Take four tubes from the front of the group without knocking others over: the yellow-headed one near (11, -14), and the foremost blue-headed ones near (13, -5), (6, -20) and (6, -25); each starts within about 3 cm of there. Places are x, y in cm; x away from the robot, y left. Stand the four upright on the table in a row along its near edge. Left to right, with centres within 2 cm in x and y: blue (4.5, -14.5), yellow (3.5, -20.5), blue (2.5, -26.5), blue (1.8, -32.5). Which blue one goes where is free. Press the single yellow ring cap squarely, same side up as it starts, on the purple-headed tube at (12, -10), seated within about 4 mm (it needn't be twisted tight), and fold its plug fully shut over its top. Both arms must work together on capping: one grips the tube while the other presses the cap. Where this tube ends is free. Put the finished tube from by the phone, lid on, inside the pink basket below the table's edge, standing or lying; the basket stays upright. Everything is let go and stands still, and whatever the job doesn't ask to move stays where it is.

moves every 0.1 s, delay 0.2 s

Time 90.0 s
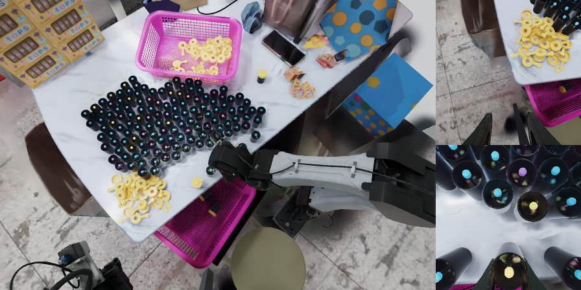C572 R506683301472588540580498560027 L437650228475588541585499553040

R505506497
R504505497
R504505497
R504505497
R505505497
R504505497
R503504497
R502503498
R503503498
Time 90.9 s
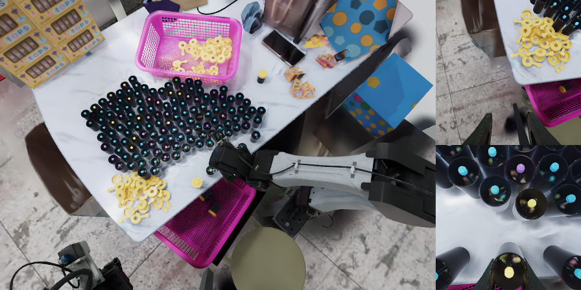C572 R506684301473588540580498560027 L437650228475588541585499553040

R503503498
R503503498
R502503498
R502503498
R502502498
R502502498
R501502498
R501501498
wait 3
R500478497500500502524
R500454495501500503524
R504444515500500505513
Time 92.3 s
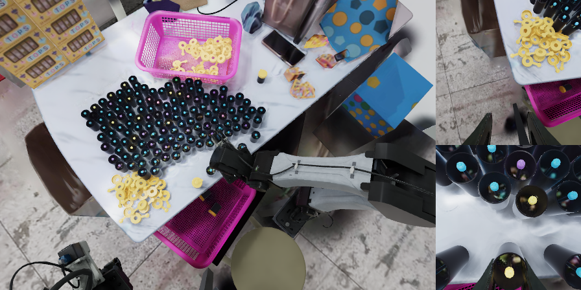C572 R508685300475589539580496560037 L437650228475588541585499553040

R505443538500500508500
R517466558499499503500
R518483565498495500500
R520490566497493499500
R520491566496491499500
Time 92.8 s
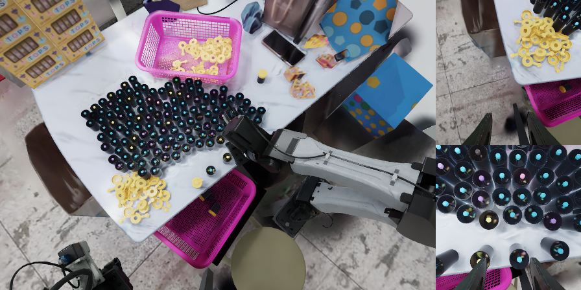C572 R517670316477589540586499551049 L437650228475588541585499553040

R522490564496491500500
R523490563495491500500
R524491562495492500500
R523490565496493501500
R524485571499494502500
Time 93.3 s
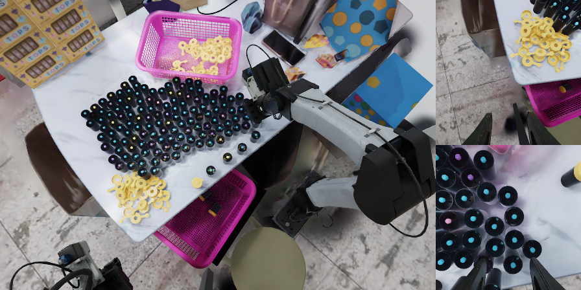C572 R530670344483593532588499548049 L437650228475588541585499553040

R526481576501494503500
R522486566501494503500
R517494554501494503500
R504511528499497501500
R494523510497500499500
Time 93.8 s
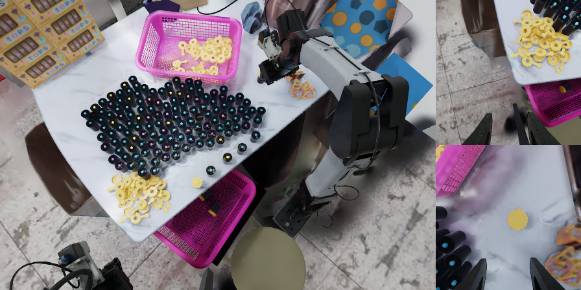C572 R542667372484594530588500548049 L437650228475588541585499553040

R493517503
R495510501
R498505500
R499504500
R498504500
